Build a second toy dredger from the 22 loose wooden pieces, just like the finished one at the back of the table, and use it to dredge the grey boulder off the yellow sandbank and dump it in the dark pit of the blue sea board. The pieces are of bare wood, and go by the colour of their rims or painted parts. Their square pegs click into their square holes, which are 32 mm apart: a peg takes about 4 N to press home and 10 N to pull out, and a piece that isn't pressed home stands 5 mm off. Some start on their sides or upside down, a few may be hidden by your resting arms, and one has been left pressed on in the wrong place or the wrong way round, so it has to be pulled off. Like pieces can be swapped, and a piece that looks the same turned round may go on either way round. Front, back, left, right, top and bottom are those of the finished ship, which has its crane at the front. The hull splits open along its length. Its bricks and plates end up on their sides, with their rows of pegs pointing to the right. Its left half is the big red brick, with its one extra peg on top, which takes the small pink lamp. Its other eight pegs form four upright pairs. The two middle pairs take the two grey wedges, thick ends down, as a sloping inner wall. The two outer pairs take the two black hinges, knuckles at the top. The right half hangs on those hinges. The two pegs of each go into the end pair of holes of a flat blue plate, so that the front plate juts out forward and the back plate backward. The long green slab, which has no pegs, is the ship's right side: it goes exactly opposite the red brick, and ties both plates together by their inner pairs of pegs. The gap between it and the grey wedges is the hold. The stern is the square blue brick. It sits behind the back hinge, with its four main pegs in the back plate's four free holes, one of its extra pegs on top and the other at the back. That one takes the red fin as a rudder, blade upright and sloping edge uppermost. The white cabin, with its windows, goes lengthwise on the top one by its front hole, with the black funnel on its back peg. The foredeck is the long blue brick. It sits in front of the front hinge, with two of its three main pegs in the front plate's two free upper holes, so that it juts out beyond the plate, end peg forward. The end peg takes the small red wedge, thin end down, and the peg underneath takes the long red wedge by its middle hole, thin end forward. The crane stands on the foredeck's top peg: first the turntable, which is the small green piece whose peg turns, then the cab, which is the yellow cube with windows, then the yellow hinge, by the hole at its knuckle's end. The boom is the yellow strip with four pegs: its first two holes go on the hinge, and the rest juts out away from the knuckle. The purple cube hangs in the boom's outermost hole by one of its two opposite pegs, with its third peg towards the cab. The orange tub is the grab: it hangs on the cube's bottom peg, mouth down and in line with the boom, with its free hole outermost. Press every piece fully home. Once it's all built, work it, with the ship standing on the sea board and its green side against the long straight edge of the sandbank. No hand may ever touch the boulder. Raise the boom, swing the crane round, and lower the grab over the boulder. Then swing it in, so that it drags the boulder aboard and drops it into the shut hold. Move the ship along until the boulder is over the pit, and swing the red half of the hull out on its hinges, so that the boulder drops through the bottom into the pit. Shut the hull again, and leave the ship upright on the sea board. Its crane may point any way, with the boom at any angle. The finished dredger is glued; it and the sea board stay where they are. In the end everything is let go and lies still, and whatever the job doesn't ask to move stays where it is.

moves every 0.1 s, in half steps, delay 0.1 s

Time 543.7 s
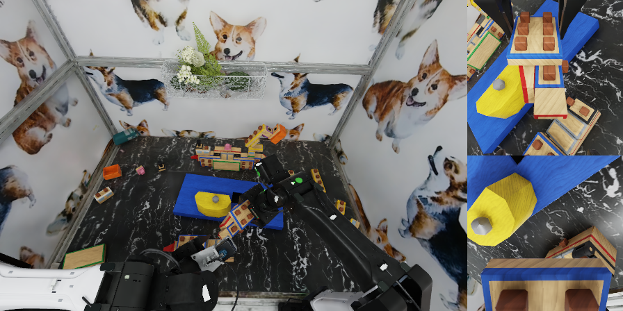C550 R512656325456588517560543432063 L490640294542561567558538428051

R473496456527412487490 L474472640479438490500
R474498447536388478490 L480490649477442487500
R478500445540372473490 L478506645477450484487
R483508446540366470490 L478510645478456481487
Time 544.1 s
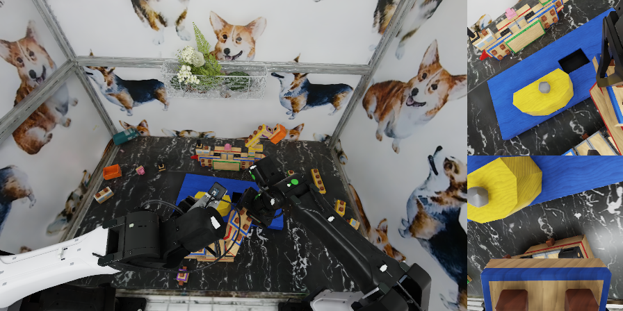C550 R510656321459590515584543467063 L485631317522564574583527452048

R486518447538362470490 L475524645480460482493
R489526447535358467490 L474536643480462482500
R490534449531356467490 L469550639483466482500
R491542451526354468490 L464556640485468481500
